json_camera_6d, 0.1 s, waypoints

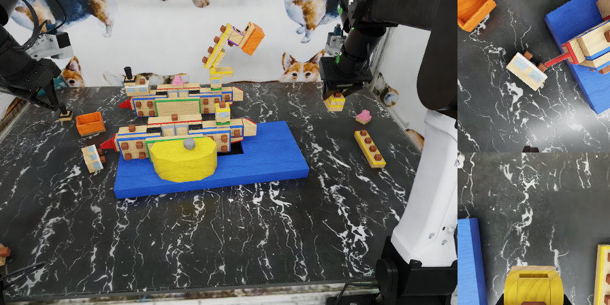R 246 -137 695, -5 46 88, 100 -2 7, 32. L -341 -94 567, 15 52 84, 93 21 -30, 0. Camera 505, 0 -74 -67
{"right": {"position": [0.246, -0.137, 0.695], "rotation": [-0.054, -0.886, 0.461, 0.997, -0.023, 0.073], "gripper": 0.032}, "left": {"position": [-0.341, -0.094, 0.567], "rotation": [0.330, -0.829, 0.451, 0.932, 0.209, -0.297], "gripper": 0.000}}

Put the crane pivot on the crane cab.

{"right": {"position": [0.198, -0.147, 0.681], "rotation": [-0.015, -0.882, 0.471, 1.000, -0.005, 0.021], "gripper": 0.000}, "left": {"position": [-0.342, -0.094, 0.567], "rotation": [0.325, -0.830, 0.453, 0.933, 0.201, -0.300], "gripper": 0.000}}
